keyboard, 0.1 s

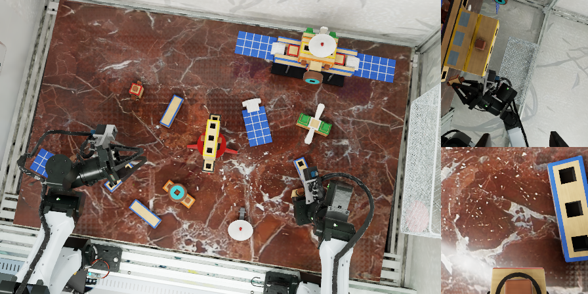R 217 1290 83, -27 88 39, 96 20 21, 31. L -196 1124 176, 95 5 30, -6 -95 32, 39. Camera 1361, 0 98 17, 100 0 0

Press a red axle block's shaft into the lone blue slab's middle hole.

R> d3 f1 w3 i6 x31
